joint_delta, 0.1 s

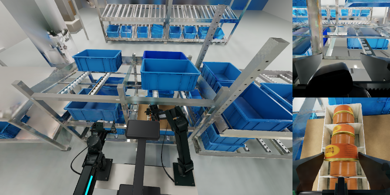R joints 26 127 66 12 14 -157, 473 -73 70, 68 8 -73, 1 -100 -10, 69. L joints 0 3 0 -3 1 -1, 245 255 259, 100 -3 -9, 3 100 -1, 84. Camera -113 -30 951, 65 3 -76, 5 -100 0

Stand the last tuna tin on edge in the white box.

R500501501496498502477
